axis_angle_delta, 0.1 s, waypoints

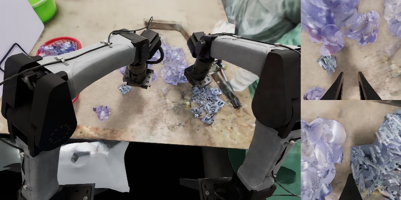R 406 -218 22, 5 -8 -100, -89 -46 -1, 0. L 388 22 60, 16 -2 -99, -24 -97 -2, 32. Camera 58 4 558, 46 -4 -89, -4 -100 3

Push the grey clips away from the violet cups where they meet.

right position: -1.6 0.2 -0.4; rotation: 0.44 0.75 0.50 2.3; gripper: 3.1
left position: -9.4 10.1 1.4; rotation: -0.15 -0.08 0.99 6.5
